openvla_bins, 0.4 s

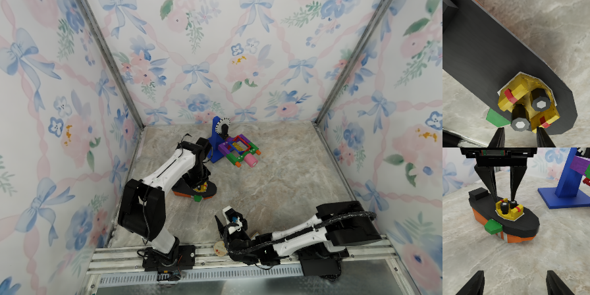R 9 265 724, -50 -49 71, 85 -41 33, 55. L -101 163 808, -1 62 78, 79 -48 38, 28. Camera 859, 1 -62 -78

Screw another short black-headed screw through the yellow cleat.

128 128 128 128 128 128 154 128 128 128 128 128 128 75
